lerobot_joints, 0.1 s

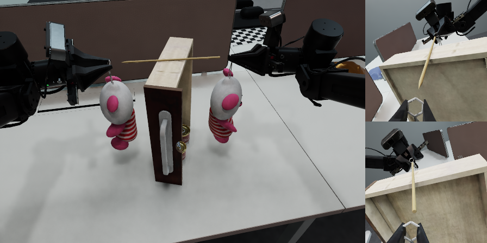R joints -5 107 81 40 -83 32, 442 -157 317, 17 99 4, 93 -14 -34, 12. L joints -1 109 87 35 83 12, 457 126 318, 10 -99 3, -93 -10 -35, 12. Camera -38 35 598, 72 -11 -69, -15 -99 0
{"right_j1.pos": -4.7, "right_j2.pos": 106.9, "right_j3.pos": 80.6, "right_j4.pos": 39.9, "right_j5.pos": -82.9, "right_j6.pos": 32.1, "right_grip.pos": 13, "left_j1.pos": -0.6, "left_j2.pos": 108.7, "left_j3.pos": 87.4, "left_j4.pos": 34.6, "left_j5.pos": 82.8, "left_j6.pos": 11.6, "left_grip.pos": 14}

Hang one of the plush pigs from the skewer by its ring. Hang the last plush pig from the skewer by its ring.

{"right_j1.pos": -4.5, "right_j2.pos": 107.1, "right_j3.pos": 80.7, "right_j4.pos": 40.1, "right_j5.pos": -82.6, "right_j6.pos": 32.1, "right_grip.pos": 0, "left_j1.pos": -0.6, "left_j2.pos": 108.7, "left_j3.pos": 87.4, "left_j4.pos": 34.7, "left_j5.pos": 82.8, "left_j6.pos": 11.6, "left_grip.pos": 0}
